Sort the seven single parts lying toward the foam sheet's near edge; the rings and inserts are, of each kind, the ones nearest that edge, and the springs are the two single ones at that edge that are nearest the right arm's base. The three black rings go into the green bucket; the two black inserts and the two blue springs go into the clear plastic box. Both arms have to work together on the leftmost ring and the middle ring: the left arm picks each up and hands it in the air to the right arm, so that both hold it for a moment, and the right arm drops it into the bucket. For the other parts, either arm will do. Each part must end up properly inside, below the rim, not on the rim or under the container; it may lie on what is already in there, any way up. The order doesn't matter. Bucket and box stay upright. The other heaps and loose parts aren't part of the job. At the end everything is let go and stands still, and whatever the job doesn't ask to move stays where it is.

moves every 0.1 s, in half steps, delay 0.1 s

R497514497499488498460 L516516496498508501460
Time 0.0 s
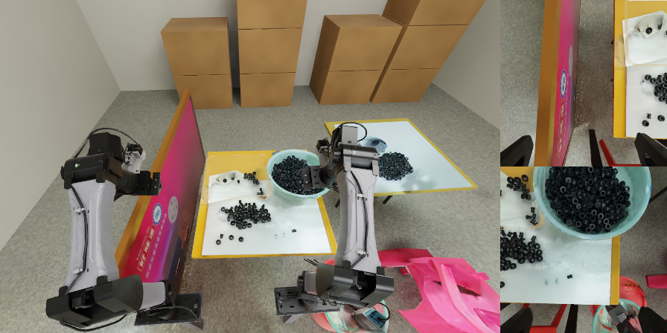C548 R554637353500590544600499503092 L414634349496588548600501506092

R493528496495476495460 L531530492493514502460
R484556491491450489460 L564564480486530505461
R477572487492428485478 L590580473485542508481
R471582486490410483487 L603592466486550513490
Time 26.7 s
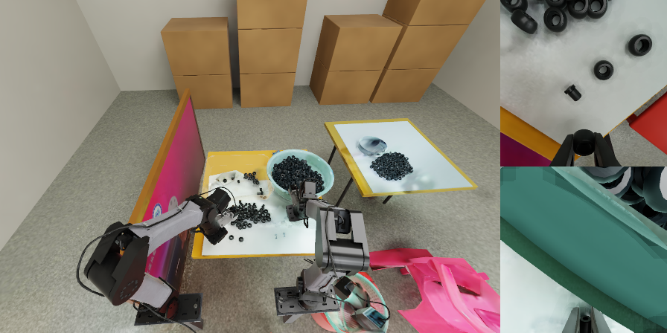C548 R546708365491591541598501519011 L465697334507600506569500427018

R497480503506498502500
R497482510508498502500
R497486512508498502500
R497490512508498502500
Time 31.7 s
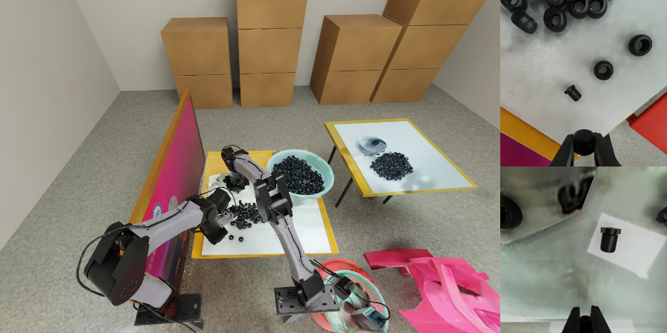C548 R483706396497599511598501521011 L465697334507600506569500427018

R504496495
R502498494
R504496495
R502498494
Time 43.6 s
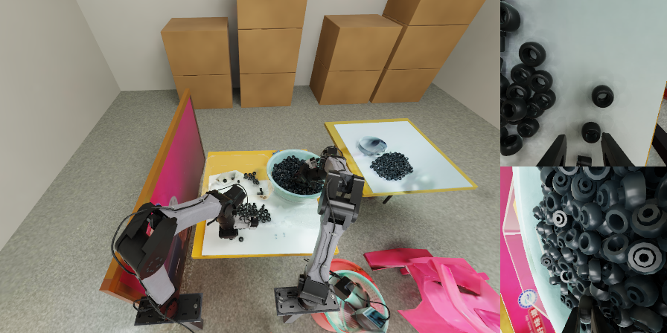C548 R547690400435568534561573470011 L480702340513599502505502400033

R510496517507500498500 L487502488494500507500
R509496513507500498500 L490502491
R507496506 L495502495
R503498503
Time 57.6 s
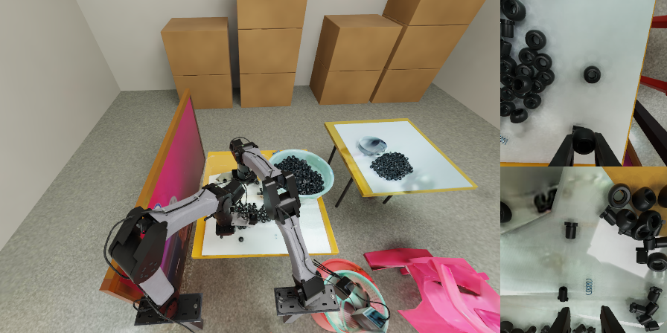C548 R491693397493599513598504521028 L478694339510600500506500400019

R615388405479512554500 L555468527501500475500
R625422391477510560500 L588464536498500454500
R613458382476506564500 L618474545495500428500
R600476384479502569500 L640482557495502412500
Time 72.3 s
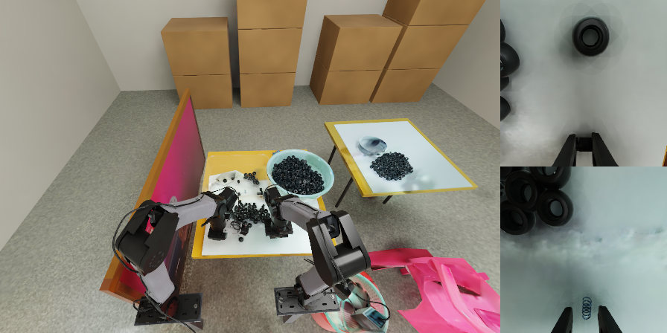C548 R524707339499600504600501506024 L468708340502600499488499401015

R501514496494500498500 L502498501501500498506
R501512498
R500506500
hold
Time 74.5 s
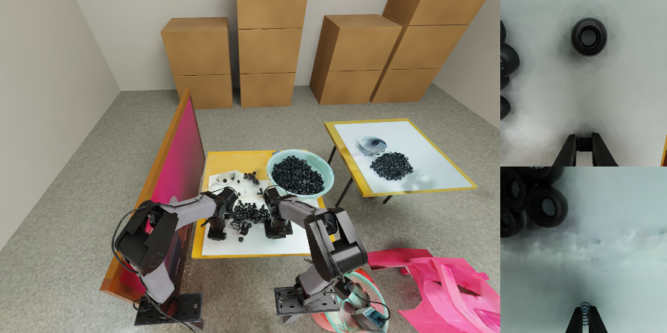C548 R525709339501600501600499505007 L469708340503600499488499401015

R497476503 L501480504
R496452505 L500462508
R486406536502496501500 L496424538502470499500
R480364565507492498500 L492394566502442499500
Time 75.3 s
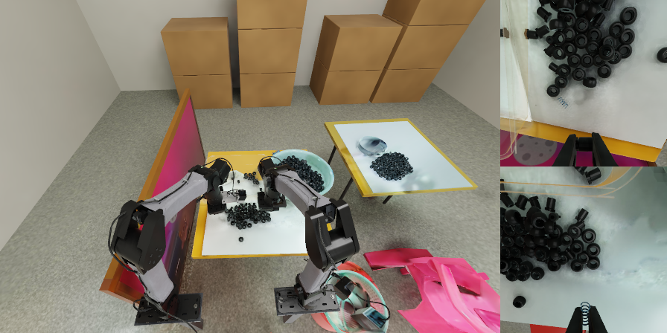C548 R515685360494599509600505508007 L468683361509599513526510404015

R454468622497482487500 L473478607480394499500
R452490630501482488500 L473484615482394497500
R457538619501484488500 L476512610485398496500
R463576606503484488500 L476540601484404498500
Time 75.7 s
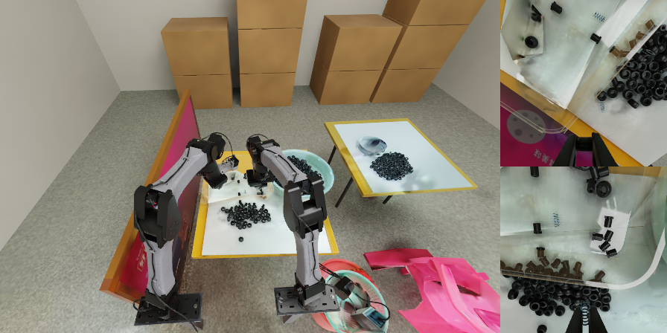C548 R505682384493599511599505514007 L465674383508598516569506428015

R477602568501488490500 L478598566482404497500
R486610550505490491500 L483640547484404498500
R492578537510492494500 L488662522487428501500
R495556528512494495500 L496664528497454503500
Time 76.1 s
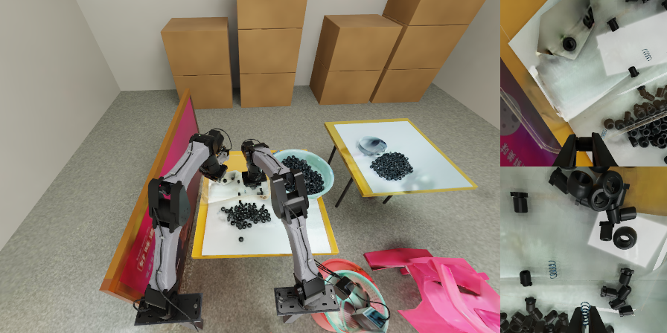C548 R502700394495600506598504518007 L462683392506599511593498464015

R498528522510496494500 L497636532503474505500
R500512516508496494500 L499606535507484506500
R501506511506496493500 L499570535507490506500
R502504507506496493500 L497552526507492506500
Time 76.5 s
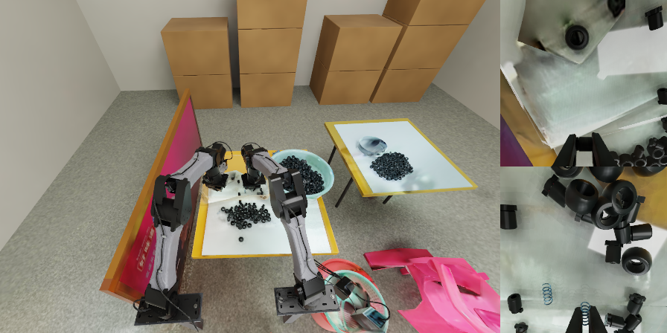C548 R501704396494600508598504519007 L462698393506599510597497476015

R502504507504496493500 L495546519502494507500
R505504505505496491500 L492546512500494508500
R505502504504498493500 L494544509498494508500
R503502503504498493500 L492544508498494508500
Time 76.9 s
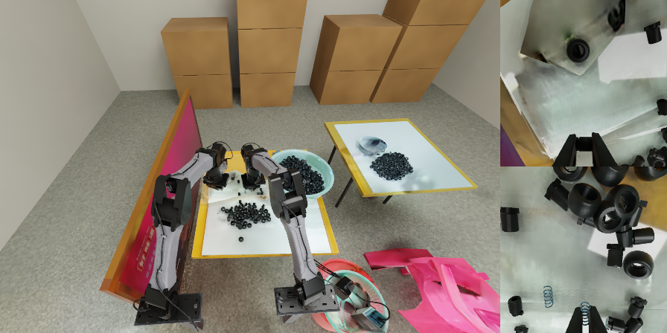C548 R500705396494599509598504520007 L462699395506599513597497477015

R507502504502500492500 L493540504498496508500
R508500502502500494500 L496528501498498506500
R508500502 L498512499
R504498501
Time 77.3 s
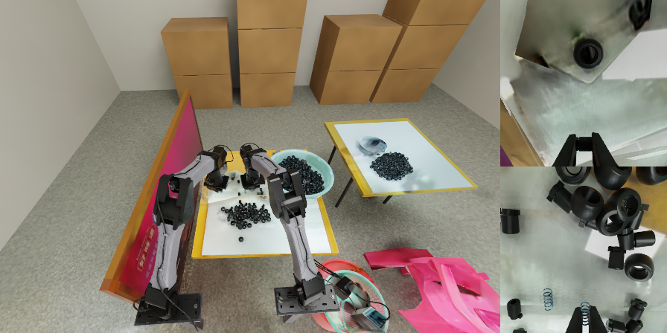C548 R500705396496599510598501521007 L461705395503599512598499479015

R502498501
R502498501
hold
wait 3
R499498502500500500527 L501498498498500499516
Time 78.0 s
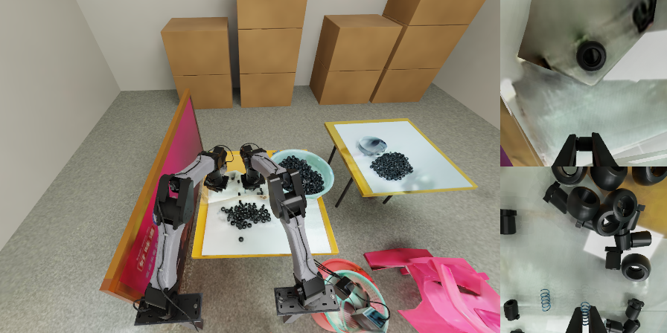C548 R501705397497599510598501521007 L461705396503599512598500479015

R499498502500500500527 L500498500498500499516
R499498502500500500517 L500498500498500499510
hold
R499496502 L504498501
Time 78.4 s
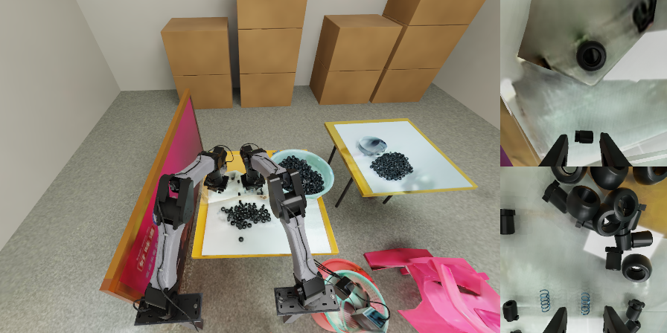C548 R501705397497599510598501521033 L461705396503599512598500479030

L504496501
R501478498 L501476502502498501500
R501456498 L499456502504494499500
R500410492496500499500 L497410497506488500500
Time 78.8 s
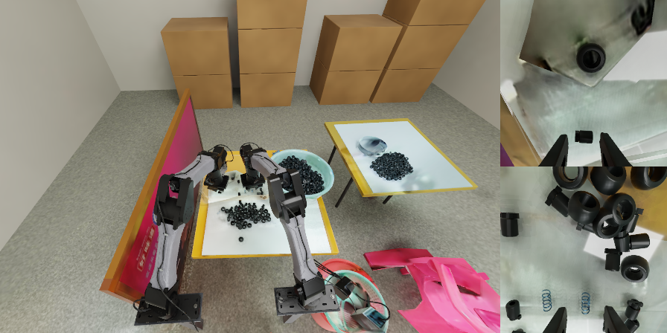C548 R500704397497599511598501521034 L461704396503599513598500480030

R501376482 L494370492511484499500
R498378448492500498500 L479340480515480500500
R496404410486500496500 L462326463517478498500
R488448356481500495500 L434338432519478499500
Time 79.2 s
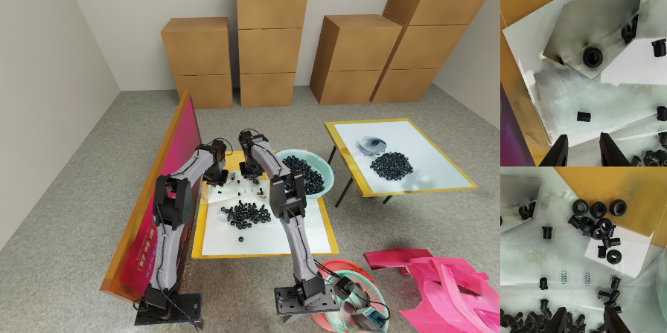C548 R499687399496599514598501522034 L461693396502599515599500486030

R479454333486502496500 L410362411521476499500
R475468325494506498500 L385404390518474501500
R468482344505508504500 L380432394520474501500
R468510359509510505500 L395452413520480501500
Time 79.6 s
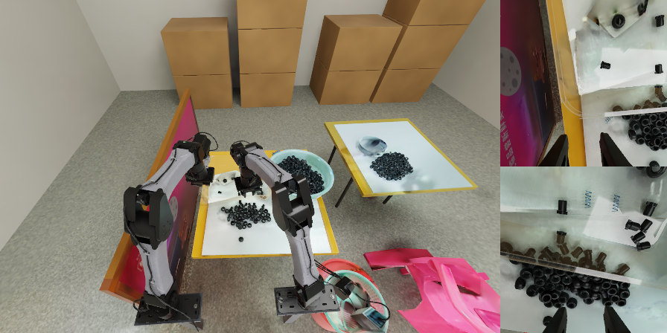C548 R496685372501600501597499525034 L448675380501598519600500497030

R467528369509512506500 L409460430522486502500
R467544379511512507500 L435466457520494501500
R468552383510514509500 L454472471518500501500
R473556410512514509500 L477474492516504502500
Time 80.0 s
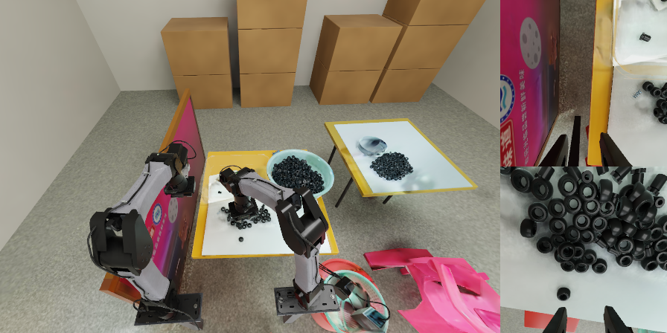C548 R492693347503600499596497527034 L433672367498597522600500508030

R476558437512514509500 L490480497514506502500
R480540474513514512500 L497480503515506500500
R485526494513514512500 L497480503515504500500
R490506506511512511500 L498478501513504499500
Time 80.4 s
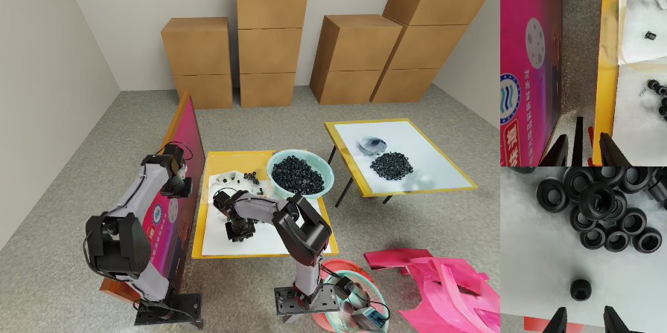C548 R489703335503600499597497525034 L432672366498597523600500507030

R495498505510508509500 L498478501513502499500
R498494499507506506500 L498478501513502499500
R503494497505506504500 L499486502508502500500
R505494495505506504500 L499496502
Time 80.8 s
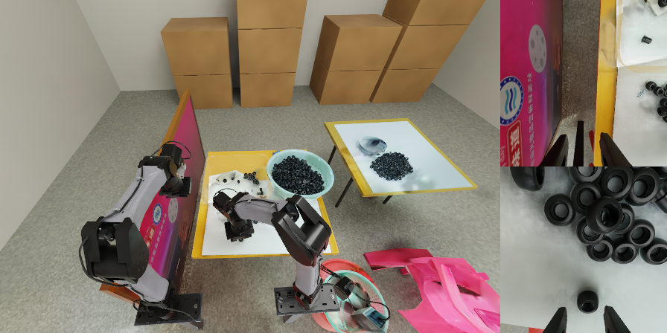C548 R488704336500600502597500523034 L431669366498596528600500506030

R506494493503504503500
R505492495 L500504500
R500488500 L500504500
R498492499 L500504500
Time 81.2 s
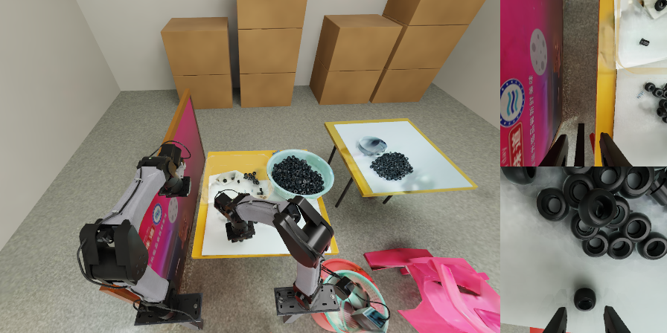C548 R488704336499600503598500521034 L431669367498595530600500505030

hold
hold
hold
hold
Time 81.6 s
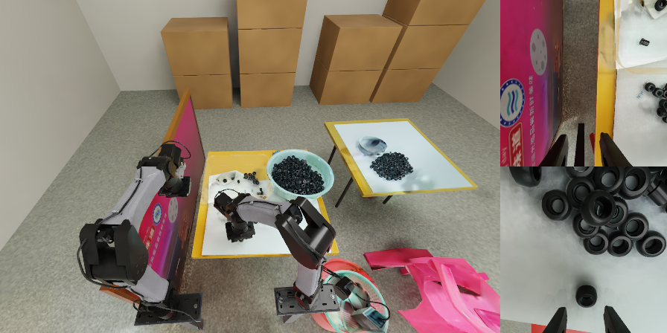C548 R488703336499600504598501521034 L431669366498596530600500505030

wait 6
R501510504
R500520506501500498500
R500526506
R501530504
R501528502
R501526502
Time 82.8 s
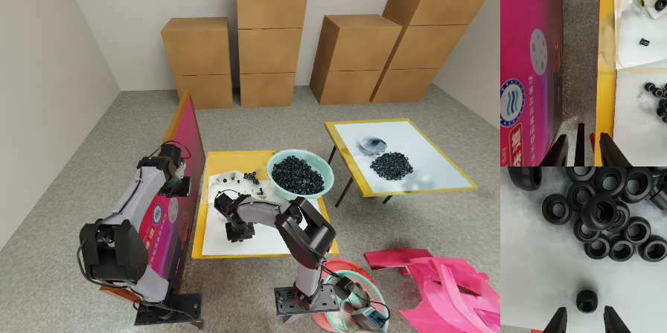C548 R488705336498600505598501521034 L431669367498596530600500505030

R504524501
R504524501
R504524499497500495500
R504522499497500495500
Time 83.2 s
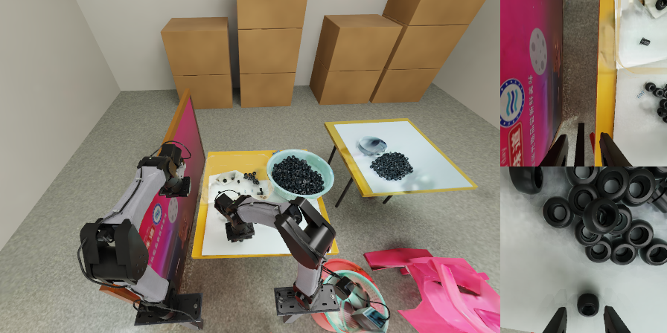C548 R488705337497600506598502521034 L431669367498596529600500505030

R504518499
R504510499
hold
hold
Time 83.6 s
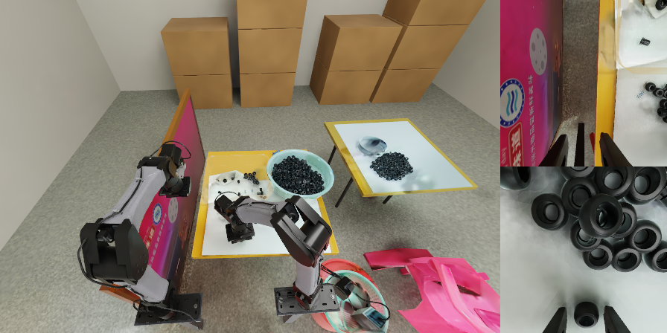C548 R488708336499600505598500521034 L431669367498596529600500505030

hold
hold
R502500501498500499495
R500500500498500499495
R500500500498500499491
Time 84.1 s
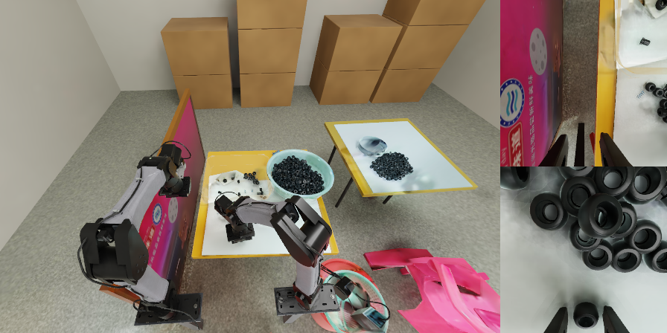C548 R488708336499600505598500521031 L431669367498596529600500505030

R498498499500500500491
R498496499500500500491
R498496499500500500491
R500496500500500500491
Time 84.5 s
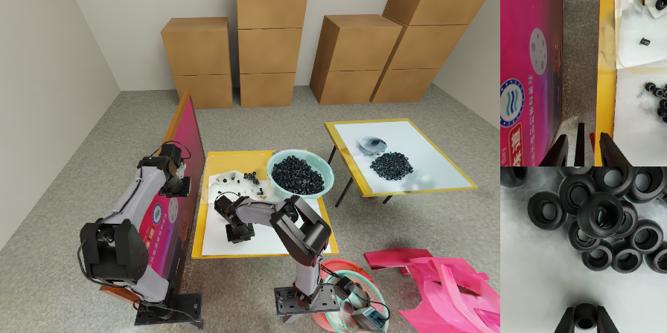C548 R488708336499600504598500521020 L431669367498596529600500505030

R499496502500500500491
R500496500500500500495
R500496500500500500495
R498496499500500500495
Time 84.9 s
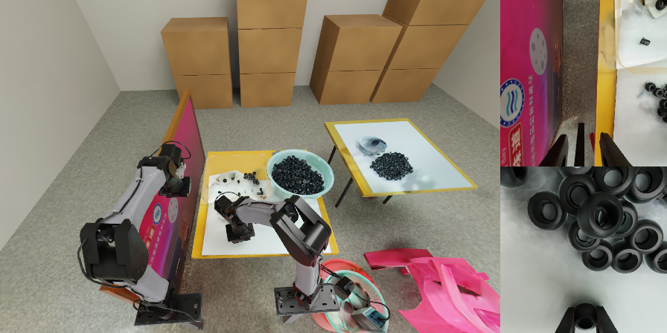C548 R488708336499600504598500521019 L431669367498596529600500505030

R500498500500500500506
hold
hold
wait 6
R498498501
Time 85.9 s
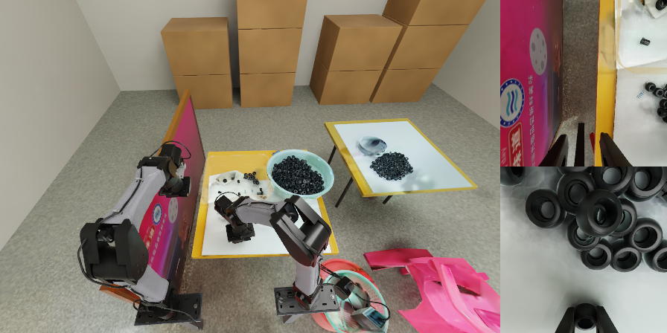C548 R488708336500600504598499521019 L431669367498596529600500505030

R498498501
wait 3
R499476502
R499454502
R509408511504504501500
R522370517508506502500
R557362541512508503500
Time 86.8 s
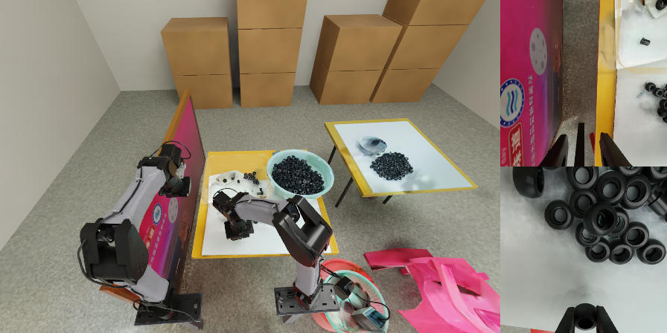C548 R487701338499600505598500521019 L431669367498596529600500505030

R591376560510510501500
R624416576507510496500
R633442582506506493500
R630460587508500494500
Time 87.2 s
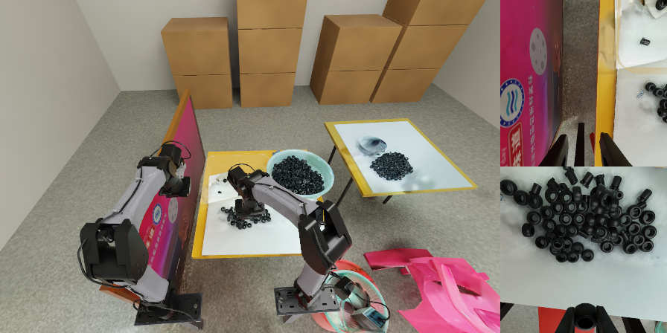C548 R500682350497599512599502510019 L431669367498596529600500505030

R624464594511496497500
R620472601515496500500
R616484606513496499500
R613504610510494501500
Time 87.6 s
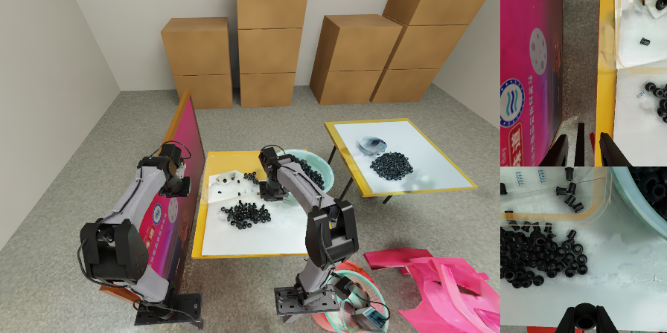C548 R522676366499598518600500503019 L431669367498596529600500505030

R608518614510494503500
R604534613512492503500
R598542620515492506500
R570556602514490508500
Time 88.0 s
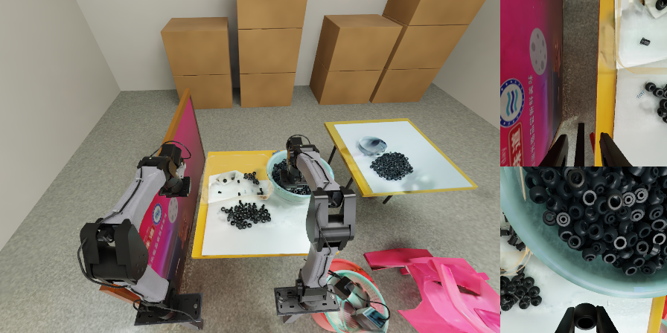C548 R544679381503598519600497499019 L431669367498596529600500505030

R545564585512488508500
R515554558511488507500
R498542545512488508500
R491524535512492508500
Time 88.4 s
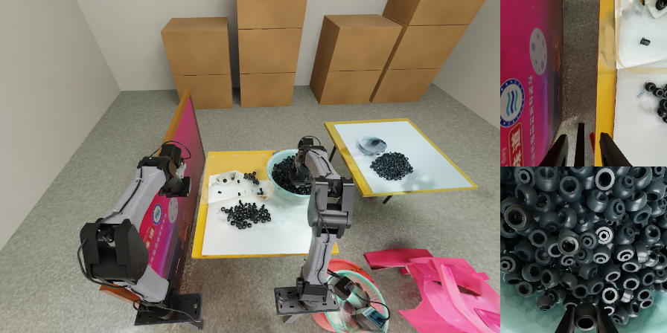C548 R553688389503598520600497500019 L431669367498596529600500505030

R491518526510494509500
R491520516506496508500
R491522512504496509500
R491522510504496509500
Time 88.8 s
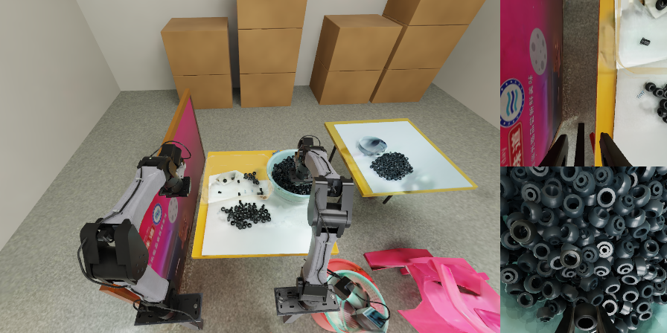C548 R553687392503597523600497502019 L431669367498596529600500505030

R491522510502496509500
R492520508502496507500
R495516505
R497508503
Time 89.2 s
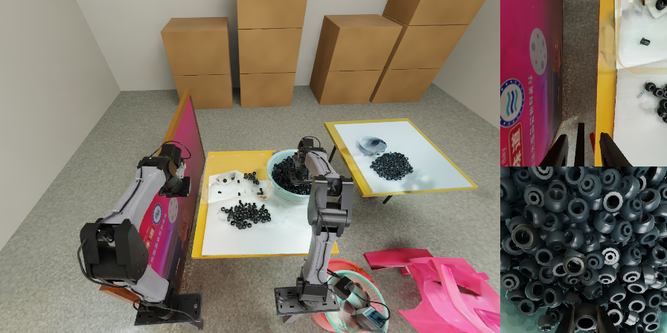C548 R552690393499597524600500503019 L431669367498596529600500505030

hold
hold
hold
hold
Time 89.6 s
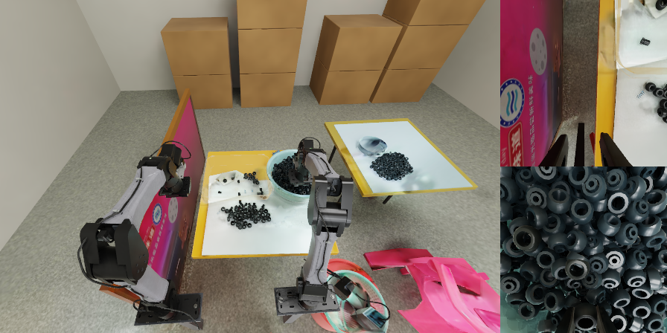C548 R552690393498597525600501504019 L431669367498596529600500505030

hold
R501498498498502499514
R501498498498500499512
R501498498498502499507
hold
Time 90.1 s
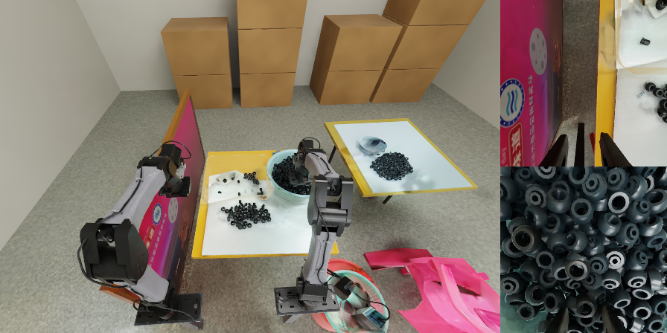C548 R552691393498597525600501504031 L431669367498596529600500505030

R500496500
R500496500
R501478496501500498500
R500462494
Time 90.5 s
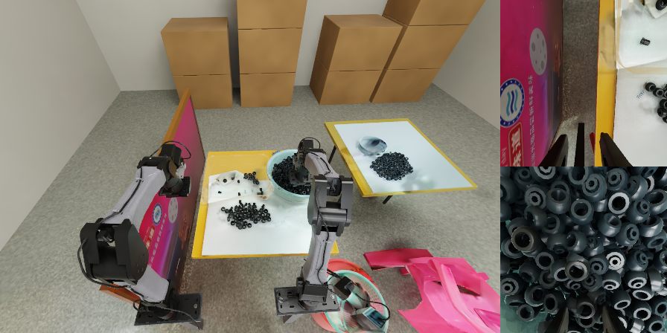C548 R552691393498597525600501504031 L431669367498596529600500505030

R490422468504500499500
R481388441506500500500
R473372416509500498500
R470368405511502499500
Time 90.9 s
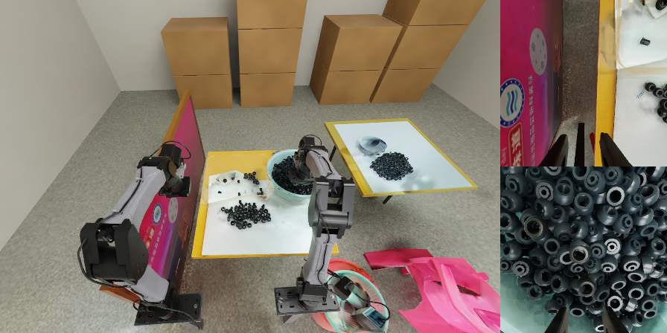C548 R551683390498597524600501504031 L431669367498596529600500505030

R469406415506502500500
R475452425
R483490448492502500500
R489500464494502498500
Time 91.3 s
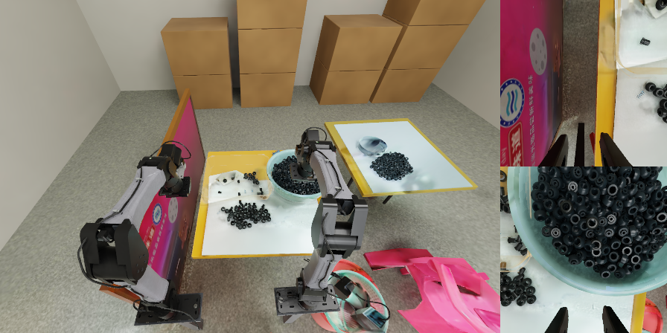C548 R548668381498595530600501504031 L431669367498596529600500505030

R492496475
R493494479
R493492481
R493492481
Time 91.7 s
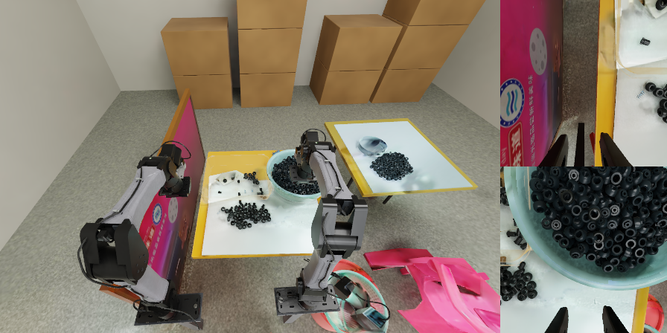C548 R547669379497596527600502504031 L431669367498596529600500505030

R494490486
R498490491
R503494497
R504500499
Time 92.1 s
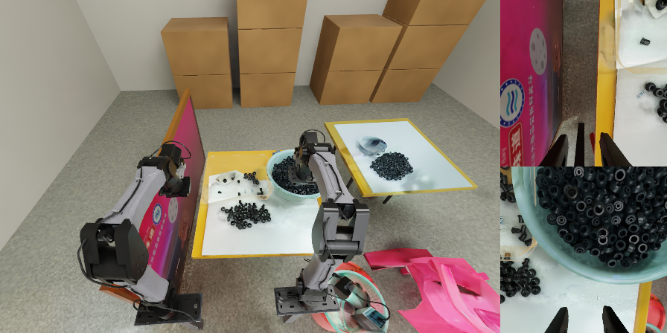C548 R546667377497596528600502504031 L431669367498596529600500505030

R504504501
hold
hold
hold
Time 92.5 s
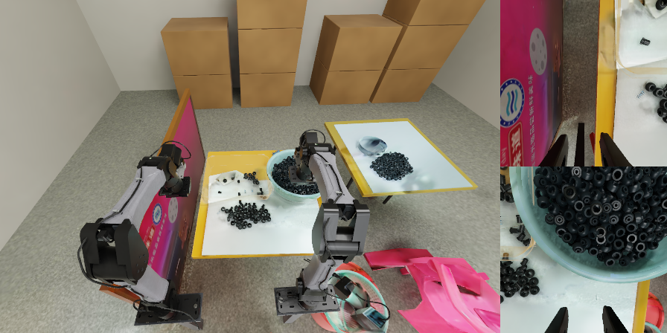C548 R547667377498596528600501503031 L431669367498596529600500505030

hold
hold
hold
hold
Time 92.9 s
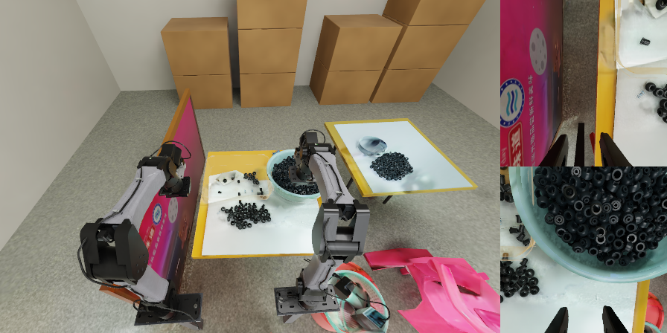C548 R547667377498596528600501503031 L431669367498596529600500505030

hold
hold
hold
hold
